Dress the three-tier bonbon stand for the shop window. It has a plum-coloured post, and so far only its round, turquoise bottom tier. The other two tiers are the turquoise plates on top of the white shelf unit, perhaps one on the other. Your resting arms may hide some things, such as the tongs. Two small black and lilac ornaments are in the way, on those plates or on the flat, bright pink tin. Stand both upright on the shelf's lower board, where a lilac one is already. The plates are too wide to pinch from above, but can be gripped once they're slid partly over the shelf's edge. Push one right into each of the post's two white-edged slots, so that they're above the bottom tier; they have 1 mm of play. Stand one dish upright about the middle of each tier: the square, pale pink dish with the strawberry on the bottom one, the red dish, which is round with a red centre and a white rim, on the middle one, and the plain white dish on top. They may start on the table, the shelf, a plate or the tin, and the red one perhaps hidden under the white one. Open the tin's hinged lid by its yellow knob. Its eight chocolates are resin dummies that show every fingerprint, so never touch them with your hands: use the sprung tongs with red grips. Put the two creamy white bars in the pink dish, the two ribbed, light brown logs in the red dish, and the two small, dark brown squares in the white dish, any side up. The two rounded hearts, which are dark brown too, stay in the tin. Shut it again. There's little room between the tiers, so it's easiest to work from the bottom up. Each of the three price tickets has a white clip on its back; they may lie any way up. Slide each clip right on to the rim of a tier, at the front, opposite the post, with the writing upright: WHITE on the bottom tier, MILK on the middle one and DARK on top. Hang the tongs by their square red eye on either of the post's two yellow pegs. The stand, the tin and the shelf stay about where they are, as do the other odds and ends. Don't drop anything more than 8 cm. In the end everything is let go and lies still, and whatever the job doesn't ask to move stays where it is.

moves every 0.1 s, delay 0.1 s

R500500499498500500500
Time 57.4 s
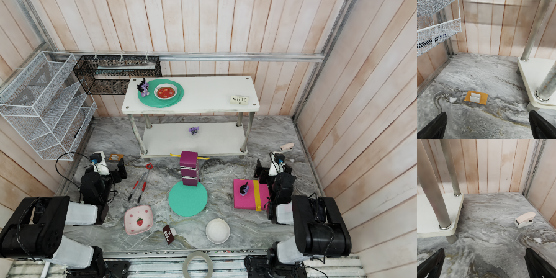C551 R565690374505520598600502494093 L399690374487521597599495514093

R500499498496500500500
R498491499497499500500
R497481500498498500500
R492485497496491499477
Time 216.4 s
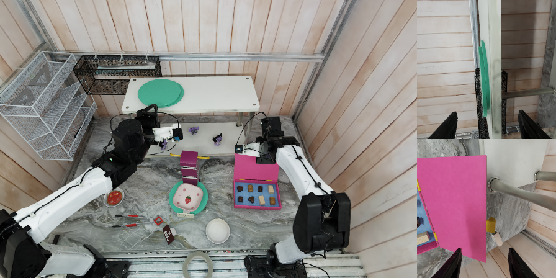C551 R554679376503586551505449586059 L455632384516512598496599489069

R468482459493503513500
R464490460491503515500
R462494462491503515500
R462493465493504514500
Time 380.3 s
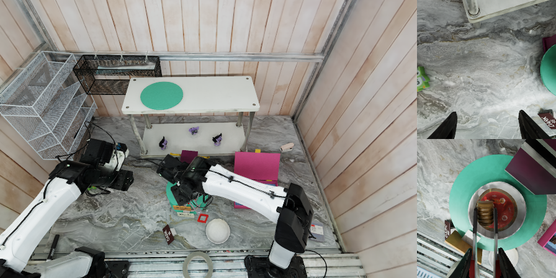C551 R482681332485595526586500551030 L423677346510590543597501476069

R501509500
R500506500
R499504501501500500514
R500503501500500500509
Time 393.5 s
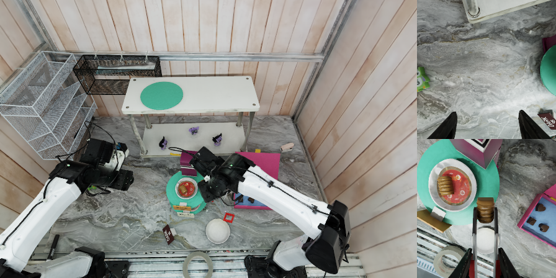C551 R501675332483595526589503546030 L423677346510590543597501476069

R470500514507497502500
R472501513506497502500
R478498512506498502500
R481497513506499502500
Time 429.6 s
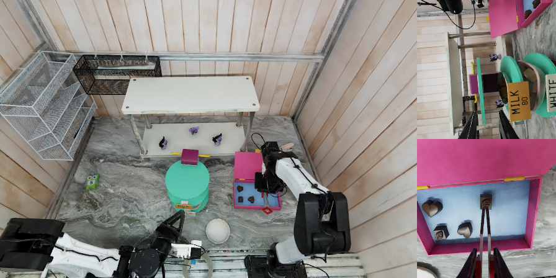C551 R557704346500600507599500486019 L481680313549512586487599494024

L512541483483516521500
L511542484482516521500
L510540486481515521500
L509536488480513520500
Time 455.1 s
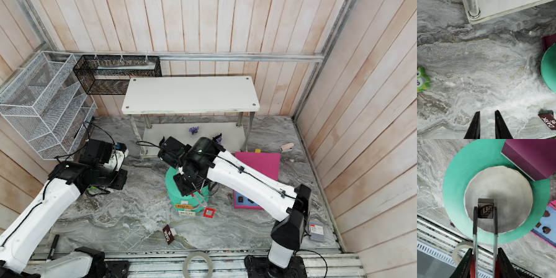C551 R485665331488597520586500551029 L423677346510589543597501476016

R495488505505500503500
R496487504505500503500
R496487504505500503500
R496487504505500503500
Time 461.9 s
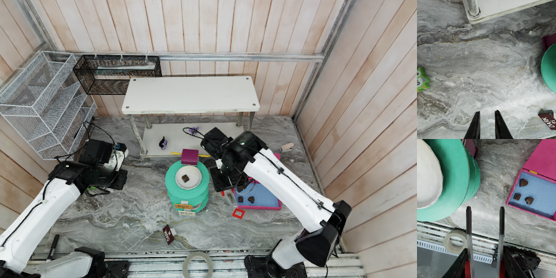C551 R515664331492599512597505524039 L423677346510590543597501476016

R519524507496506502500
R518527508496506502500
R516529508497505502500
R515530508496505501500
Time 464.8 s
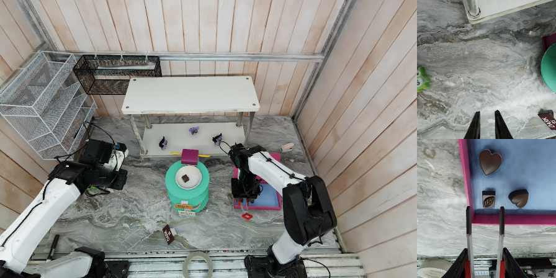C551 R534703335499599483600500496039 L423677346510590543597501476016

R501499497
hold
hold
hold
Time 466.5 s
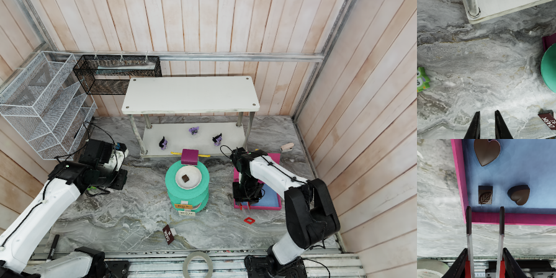C551 R535705333499599485600501498039 L423677346510590543597501476016

R500508505
R500510503
R500511502
R500511502
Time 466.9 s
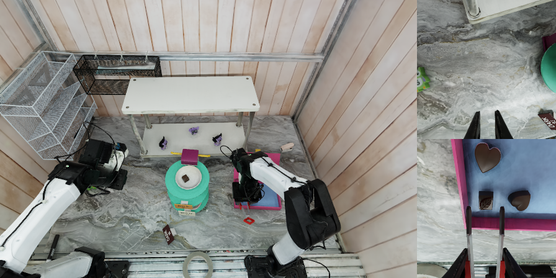C551 R535707334499599487600501498039 L423677346510590543597501476016

R500509502
R500509501
R501511500
R501510499
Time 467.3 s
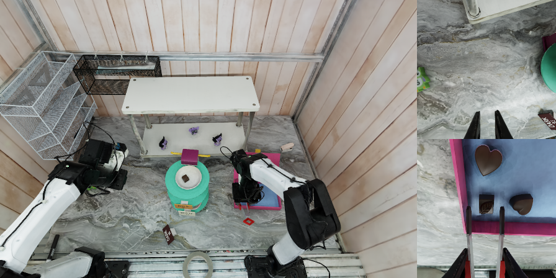C551 R535709334498599488600502498039 L423677346510590543597501476016

R501508499
R500505501
R500505500
R501505500
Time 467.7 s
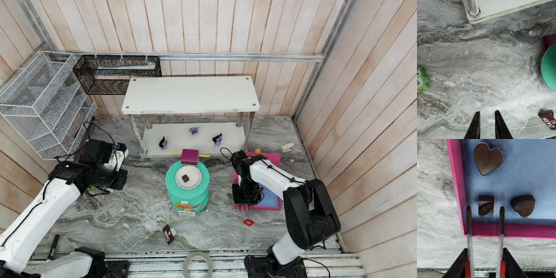C551 R535710334498599489600502498039 L423677346510590543597501476016

R501505500
R501504499
R501503499
hold
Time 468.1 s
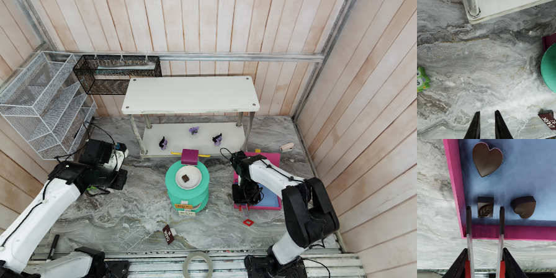C551 R535711334499599488600501498039 L423677346510590543597501476016

hold
hold
R500501500499500500494
R500500500499500500494
R500500500499500500488
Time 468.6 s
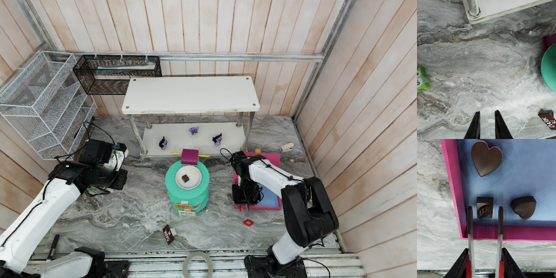C551 R536711334499599487600500498035 L423677346510590543597501476016

R500499500500500500488
R499498501500500500488
R499498500500500500488
R500498501500500500494
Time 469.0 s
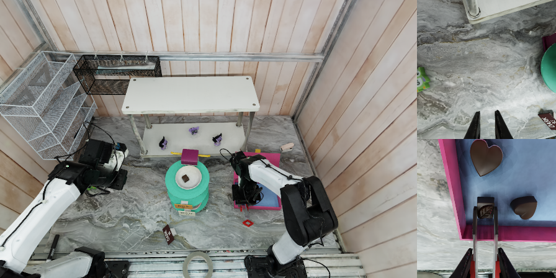C551 R536711334499599487600500498029 L423677346510590543597501476016

R500498501500500500494
R499499501500500500494
R500499500500500500504
R500499501
R500499501
R499499501
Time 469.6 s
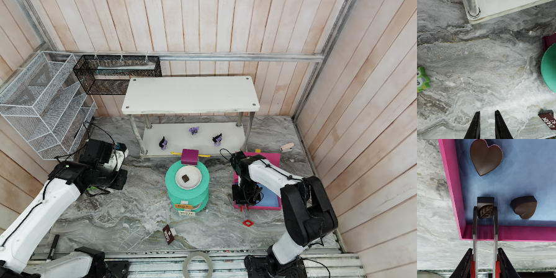C551 R536711334499599487600500498029 L423677346510590543597501476016

hold
hold
hold
R501489496498500500500
R503478493497500499500
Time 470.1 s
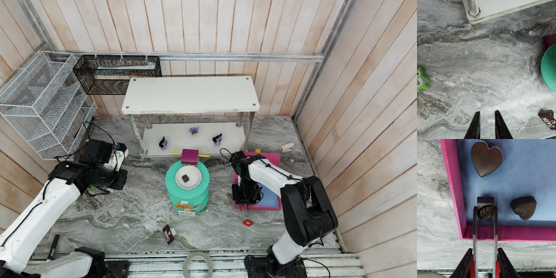C551 R536711334500599486600500498029 L423677346510590543597501476016

R503468492498499499500
R503463491499498498500
R499454491504495498500
R495447492508493498500
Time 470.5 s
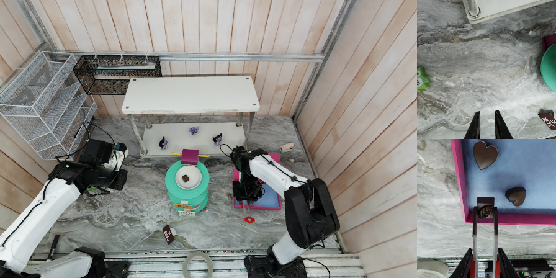C551 R536701334501599486600499499029 L423677346510590543597501476016

R488440493512490499500
R485437494514489500500
R482436496515489500500
R481438497515489500500
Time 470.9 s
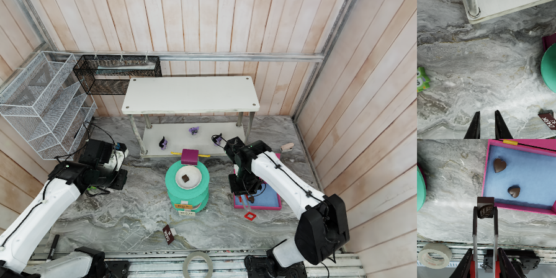C551 R529681334500600501599500513029 L423677346510590543597501476016

R476439499516489502500
R472440501517488503500
R466450503515488505500
R461460506514489506500
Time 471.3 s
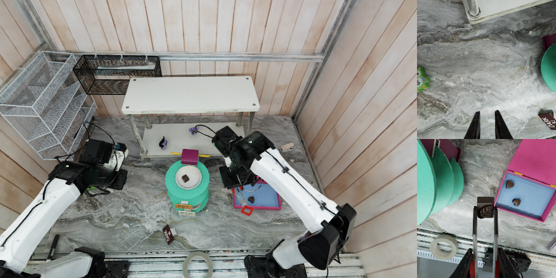C551 R518661334494598518596501529029 L423677346510590543597501476016

R459481508509490504500
R457493509507490502500
R464499509505492502500
R467501509505493503500
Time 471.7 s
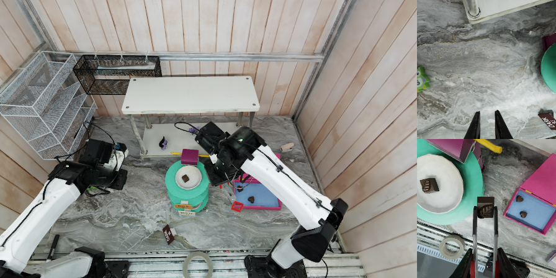C551 R506658335490597521591500541029 L423677346510590543597501476016

R471501509505494504500
R472501508505494504500
R473501508505494504500
R477500508505495504500
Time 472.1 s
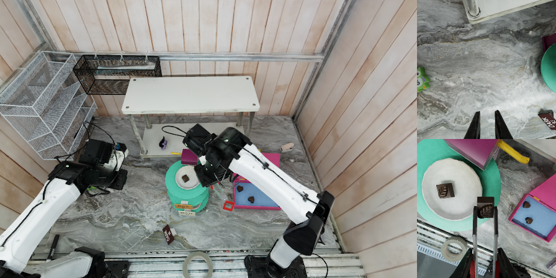C551 R500660335490597521589500546029 L423677346510590543597501476016

R480499508505496504500
R482499507504497504500
R482499507504497504500
R482500506504497503500
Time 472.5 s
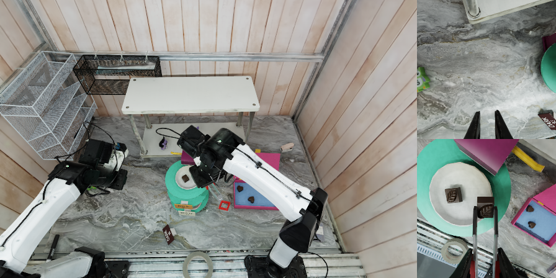C551 R497661336489597521587499549029 L423677346510590543597501476016

R482501506503496503500
R484500506504497503500
R487498506504498504500
R488496506504498504500
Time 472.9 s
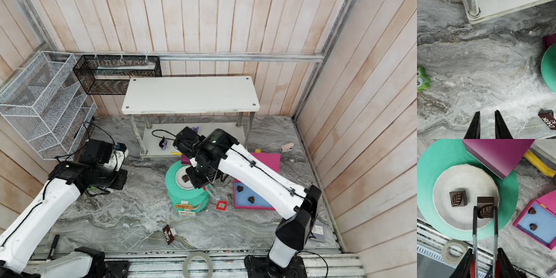C551 R495663336490597520586499551029 L423677346510590543597501476016

R490496505504498504500
R490496505504499504500
R490496505504499504500
R492497505503499503500
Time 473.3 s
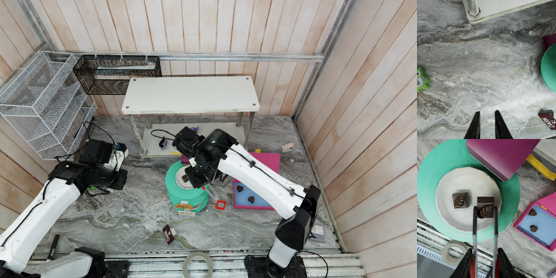C551 R494662336488597521586499551029 L423677346510590543597501476016

R495497504502500502500
R497498503
R499499501
hold
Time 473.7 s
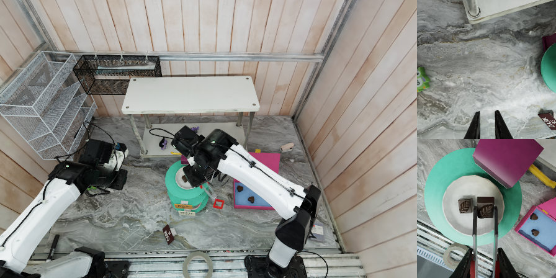C551 R492662337486596523586500552029 L423677346510590543597501476016

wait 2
R500505500
R499508500
R499510500498500500500
R500513499
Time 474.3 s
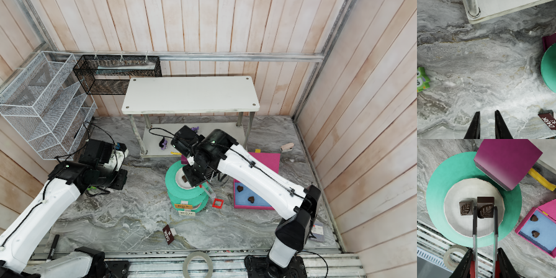C551 R492662338485596524586500552029 L423677346510590543597501476016

R502514498497500498500
R503515498496500498500
R503513498497500498500
R502511498497500498500
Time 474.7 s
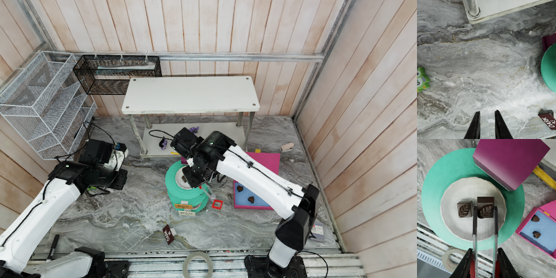C551 R492664338486596523586500552029 L423677346510590543597501476016

R502509498497500499500
R502507498497500499514
R502506498498500499509
R503506498
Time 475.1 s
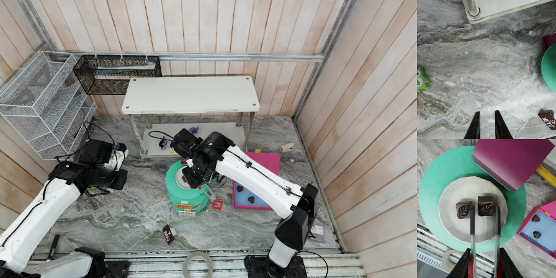C551 R492665338487597522586500552041 L423677346510590543597501476016

R503506498
R502504498
R500501498
hold
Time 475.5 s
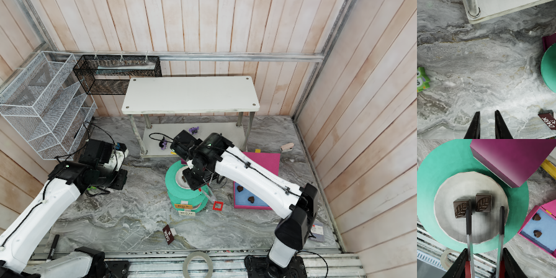C551 R492667337488597521585499552039 L423677346510590543597501476016

hold
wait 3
R504491496499500499500
R507484492498501498500
R508476490498503500500
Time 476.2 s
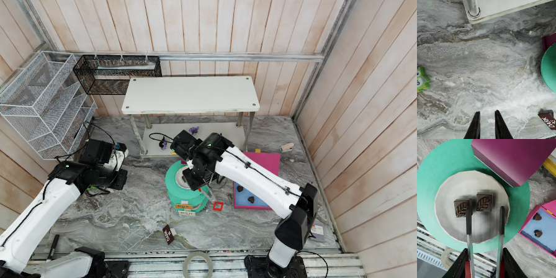C551 R493666337488597520585500552039 L423677346510590543597501476016

R508473491498505501500
R510480491495512504500
R512485491492518506500
R515489492491522507500
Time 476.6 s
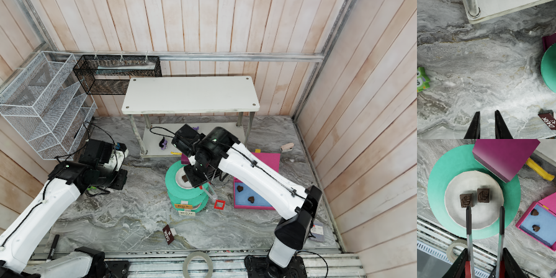C551 R494660335486597518588504547039 L423677346510590543597501476016

R517486495492524508500
R518484496493524509500
R519483497494523510500
R519486498494523510500
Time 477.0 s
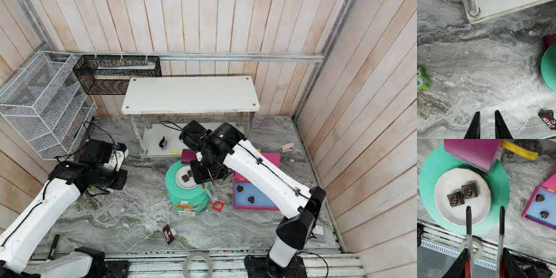C551 R498658336484598515596512526039 L423677346510590543597501476016

R518491499493522509500
R517497499491522508500
R515499501491522508500
R514501502491522509500
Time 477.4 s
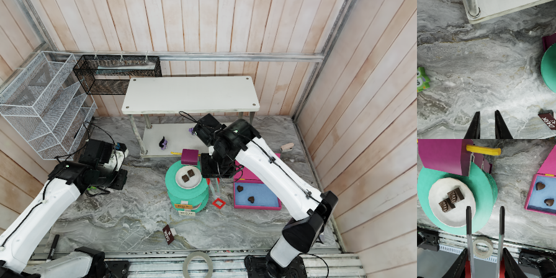C551 R504658337480597511598520503039 L423677346510590543597501476016

R513500503492521509500
R511501504492521510500
R509501506492521510500
R507504507492521510500
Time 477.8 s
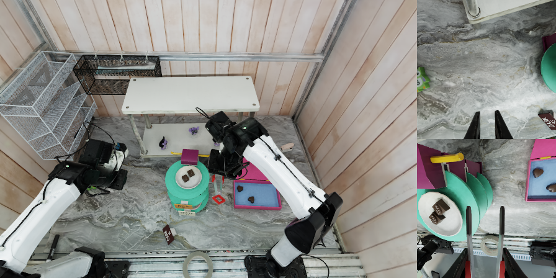C551 R509660340475597507595525481039 L423677346510590543597501476016

R506505508492521510500
R505506508492521510500
R505506509492521511500
R504507510492520511500
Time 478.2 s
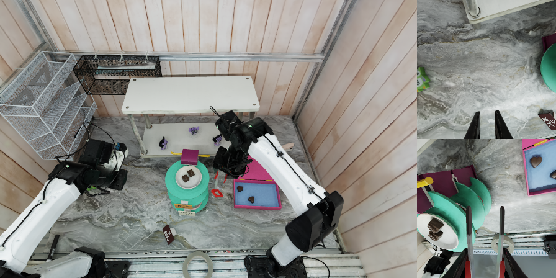C551 R512665343470595503587529459039 L423677346510590543597501476016

R503508510491520511500
R502508511491520511500
R502510511491520511500
R501512512490521511500
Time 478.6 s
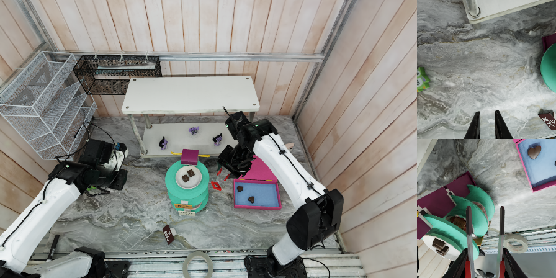C551 R514669347462593501574531441039 L423677346510590543597501476016

R501514513490521510500
R500515514490521510500
R500517514489520510500
R500518515489520510500
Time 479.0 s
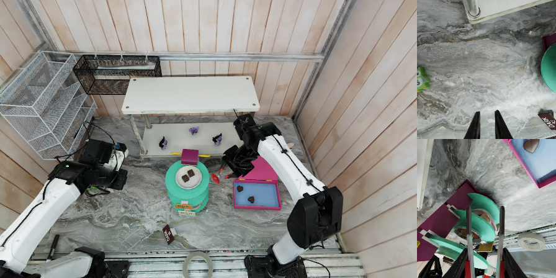C551 R516675350455589501558530424039 L423677346510590543597501476016

R500518515489521511500
R499518515489521511500
R498518516489522510500
R498518517489522510500
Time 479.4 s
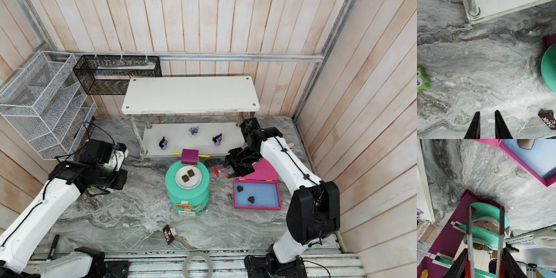C551 R518681355449586502539526412039 L423677346510590543597501476016

R498519517489522510500
R498519517490523509500
R497520518490523509500
R496520517490523507500
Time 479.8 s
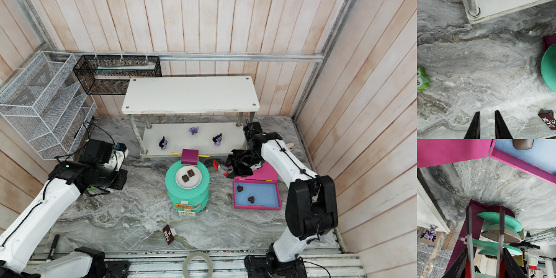C551 R519689359444583506518519403039 L423677346510590543597501476016

R496520516490522506500
R496514512492517505500
R497512507493513504500
R497511503493510503500
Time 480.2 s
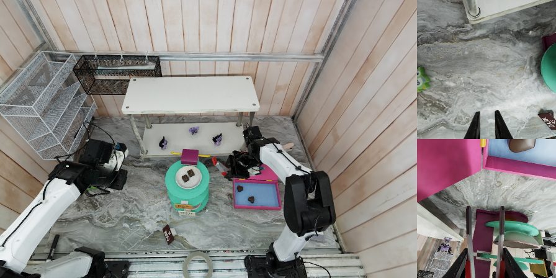C551 R518694362443581510501513401039 L423677346510590543597501476016

R497512500493508502500
R498510501494506502500
R498508503495504501500
R499505506496503501500
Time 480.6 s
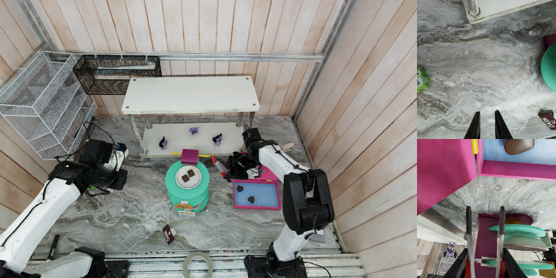C551 R518697363443581510495509400039 L423677346510590543597501476016

R499503508497502501500
R499499511498502502500
R499495511
R499494509
